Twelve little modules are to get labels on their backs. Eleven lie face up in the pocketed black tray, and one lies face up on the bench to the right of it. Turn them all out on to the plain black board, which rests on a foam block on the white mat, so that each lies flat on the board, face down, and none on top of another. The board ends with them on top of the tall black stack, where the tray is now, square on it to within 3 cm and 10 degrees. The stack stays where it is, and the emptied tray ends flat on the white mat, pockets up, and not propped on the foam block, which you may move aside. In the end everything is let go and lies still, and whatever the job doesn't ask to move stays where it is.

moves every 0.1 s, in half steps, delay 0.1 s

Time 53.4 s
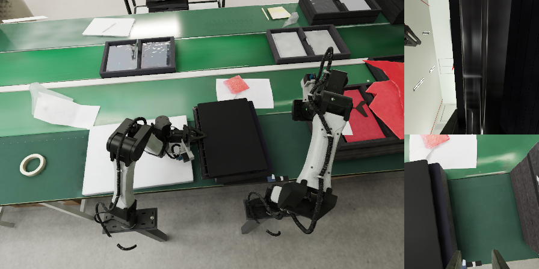C561 R581672366502585553600499497030 L498719366600505499495600501024

L500500500500500500478
L500500500500500500478
L500482498
L500464500
L500416500490490501490
L500368500478482501490
L500330502468472498490
L494318502460468495490
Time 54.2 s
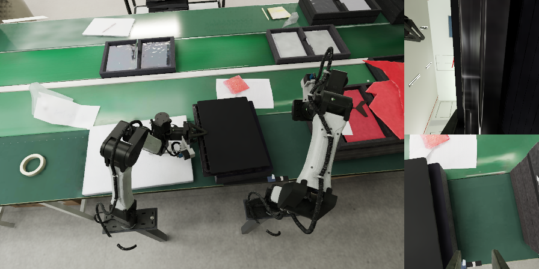C561 R581672366502585553600499497030 L499710367600507503493600494023

L494326498456466493490
L494334498450466493490
L496332502451466489490
L493318508455464487490
L492354505473474486490
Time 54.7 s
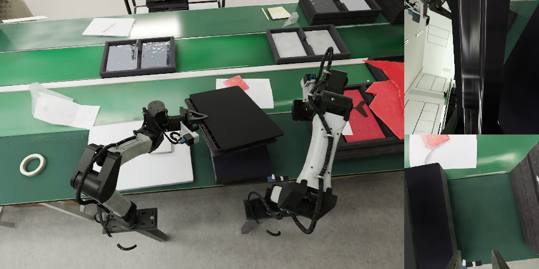C561 R581672366502585553600499497030 L500682367597509521499593464023

L490396501451480479490
L490438495426486471490
L492452493398488463490
L495440492389488456490
L495432490379488450490
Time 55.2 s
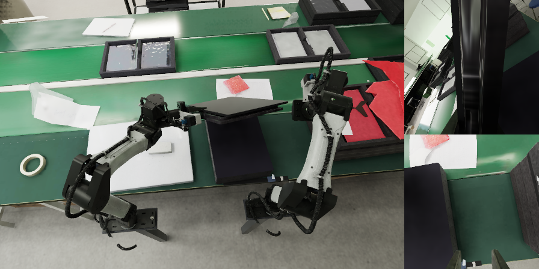C561 R581672366502585553600499497030 L499675369595514529514564425023

L497428488373488445490
L498444476354494442490
L500462468342500441490
L503476462334506441490
L507482458330508440490
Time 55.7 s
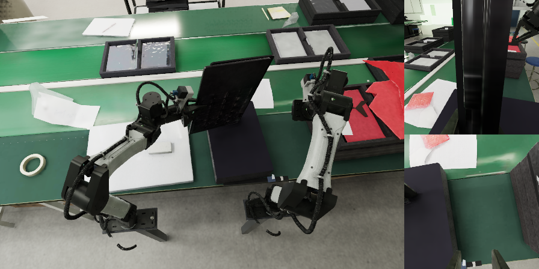C561 R581672366502585553600499497030 L497668373592508537538491408023

L507482456332510441490
L504466466348502442490
L508482472389500450490
L516506475426502461490
L518516477460504471490
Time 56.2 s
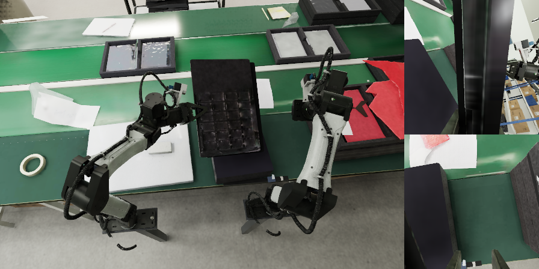C561 R581672366502585553600499497030 L498674370594515531526410465023

L521524483476504476490
L521516489485500479490
L520504493495500478490
L522504495499498480490
L520502499501498482490
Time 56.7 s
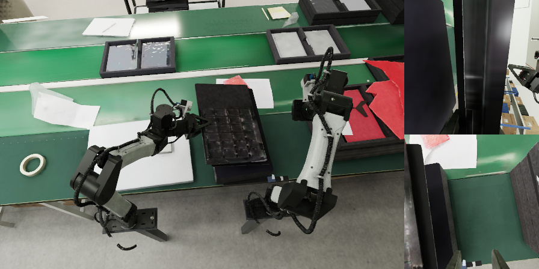C561 R581672366502585553600499497030 L503693367594521527522402499023

L518496501505498482490
L516486501509498483490
L512476501517498485490
L512468501523500486490
L510466501525502488490
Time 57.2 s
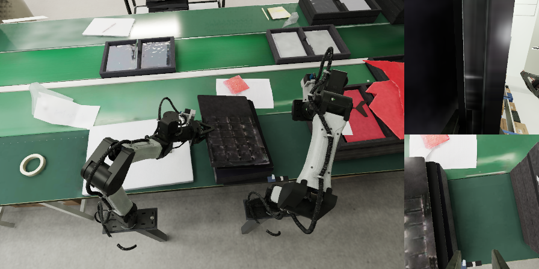C561 R581672366502585553600499497030 L505704367593524527522403511023

L508470501523502489490
L508472499521502491490
L508476499521502491490
L506480496518502493490
L506484496518504493490
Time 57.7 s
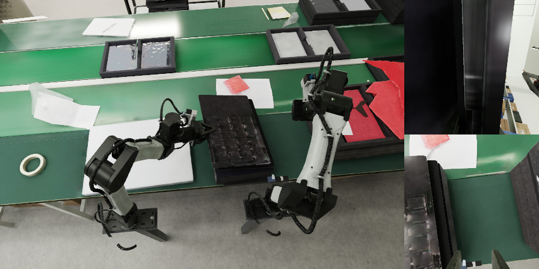C561 R581672366502585553600499497030 L507705367593523528522403508023

L504482496516504493490
L502482494516504493490
L502478494515504493490
L502478494513502493490
L502476494513502493490
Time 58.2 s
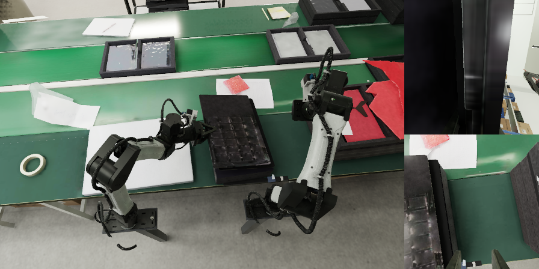C561 R581672366502585553600499497030 L507706368593523528522403507023

L502476494513502493490
L500476494513504493490
L502476496512504495490
L502474498510504495490
L502474498510504495490
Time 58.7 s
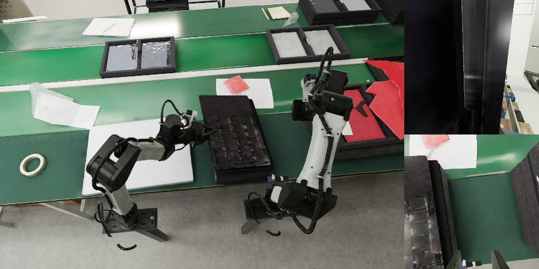C561 R581672366502585553600499497030 L507706367593522528522403506023

L502474498510504495490
L502476498510504495490
L502480498508502497490
L502484498506502496490
L500488498
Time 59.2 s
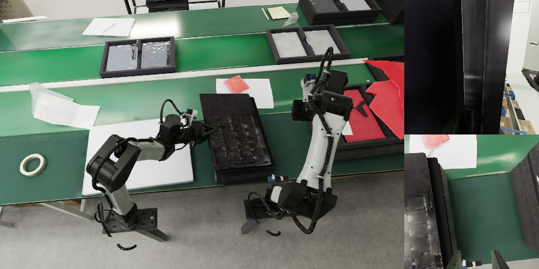C561 R581672366502585553600499497030 L507705367594520528520402502023

L500490498
L500492498
L498494500
L498494500
L498494500
L500494500
L500496500
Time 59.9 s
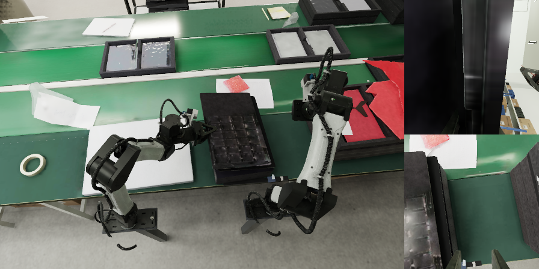C561 R581672366502585553600499497030 L508704367594519528519402501023

hold
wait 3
L494518498498500502490
L490534495498500504490
L490546495498500506490
L494550500499500508490
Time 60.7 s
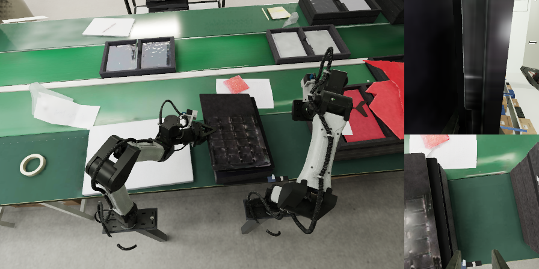C561 R581672366502585553600499497030 L507705366594520528520402501023

L500548504501496514514
L502550506499490520508
L499558508496484530512
L497568508493478538500
L495576508493472542510
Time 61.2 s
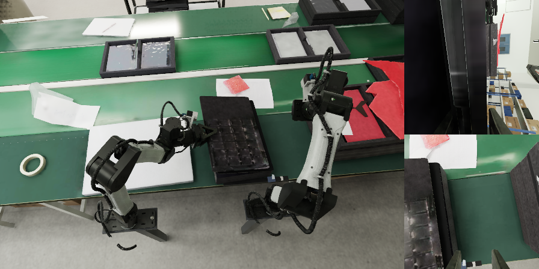C561 R581672366502585553600499497030 L507707365593523530525403497034

L493578510495468544507
L479572509492474536500
L466562504488482529500
L454552503489484519500
L452550499489484515500
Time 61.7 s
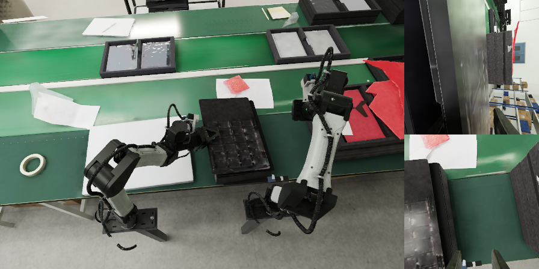C561 R581672366502585553600499497030 L508710364587532539536407497042

L454554503489482513500
L457550507491482511500
L463538512493482510500
L467530512494484496500
L469526514497486484500
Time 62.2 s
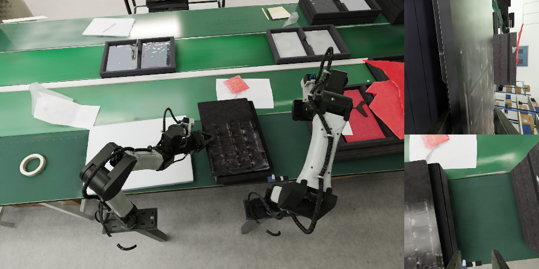C561 R581672366502585553600499497030 L504713362585534541537407499042

L477528514496488476500
L487534515494492474500
L493550510487494485500
L492554503482496495500
L492550503482496503500
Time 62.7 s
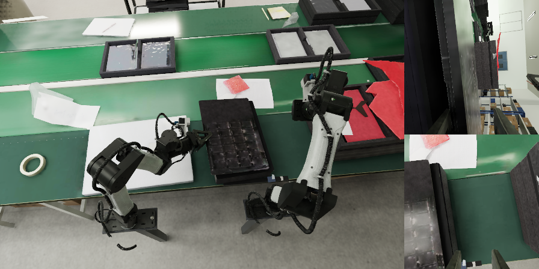C561 R581672366502585553600499497030 L502709364587515546521402493042

L490560503480496507500
L488570503477496511500
L488574503477496513500
L488570501477496513500
L492554499483496511500
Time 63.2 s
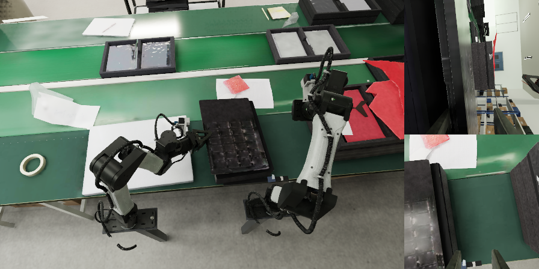C561 R581672366502585553600499497030 L502710364588514546519402495042

L494536500487498507500
L496524500492498505500
L496516500496498504500
L498508500
hold
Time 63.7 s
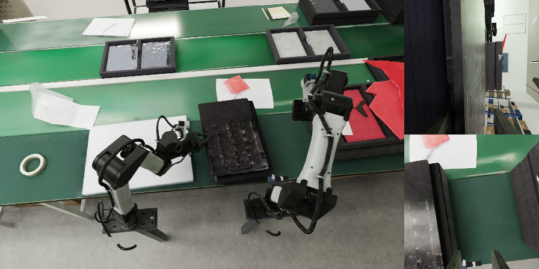C561 R581672366502585553600499497030 L501716364587520545522402501042

hold
hold
hold
L500498502500500500460
L500498502500500500460
L500498502500500500481
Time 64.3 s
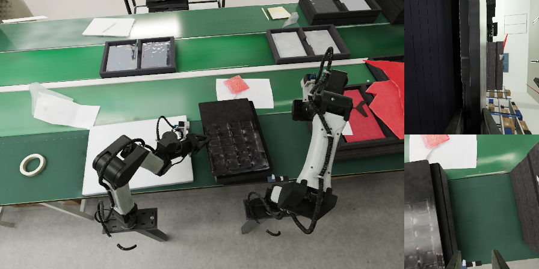C561 R581672366502585553600499497030 L501716364587520545522402501019

L500500502500500502483
L500500502502500502483
L500500502502500502483
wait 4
L500476500
L502452500
L508424501499500512490
L516402503499500518490
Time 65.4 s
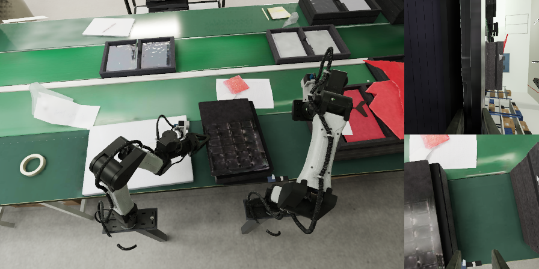C561 R581672366502585553600499497030 L501714364586522545524403502018

L522378505498498526490
L522374501498498532484
L492380497496498530485
L462382493498498526485
L428390495502496530490
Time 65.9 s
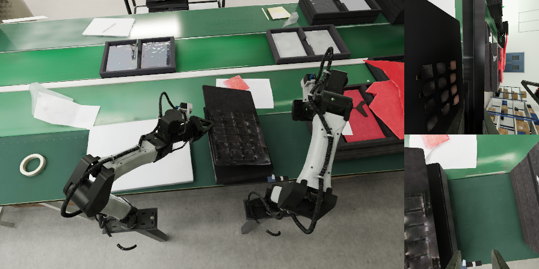C561 R581672366502585553600499497030 L504689366582534545538407501016

L408386500510496535490
L398384503515496539490
L394386499517498543490
L392400493517496547490
L390410491517496549490
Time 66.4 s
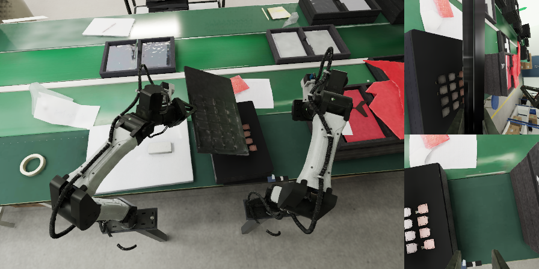C561 R581672366502585553600499497030 L486669370570550551559419498016

L391424489515494551490
L390430491513492551490
L398444493511490551490
L406462498507490549490
L430480499503492538490
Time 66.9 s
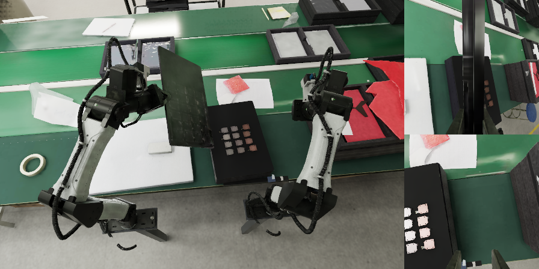C561 R581672366502585553600499497030 L464652370549563561581442494016

L428482501501490538490
L424474503503488540490
L435470506506488532490
L430472503508486535490
L422476501505484538490
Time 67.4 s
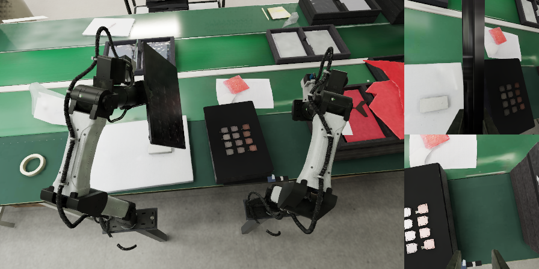C561 R581672366502585553600499497030 L451649370528573562594465499016

L410480502505480544490
L404482504503478548490
L404492498501476550490
L406498498499476550490
L408508494495476550490
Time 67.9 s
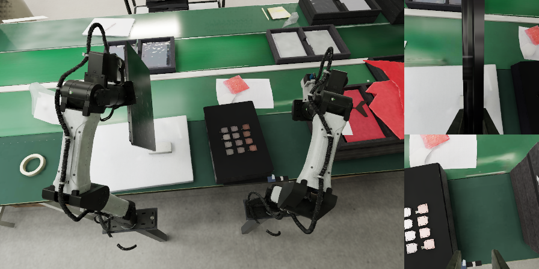C561 R581672366502585553600499497030 L435649369501578562599493508016

L410514494495476552490
L414528490491476551490
L417542486487476551490
L421548481485476549490
L424544475487476549490
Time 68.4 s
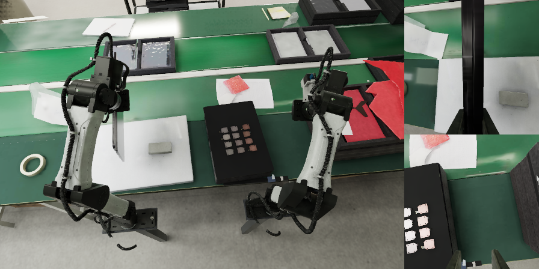C561 R581672366502585553600499497030 L421657366470581551595526515016

L430542471489480545490
L436540472491482544490
L453520481502486534490
L459522485502486532490
L463530485500488532490
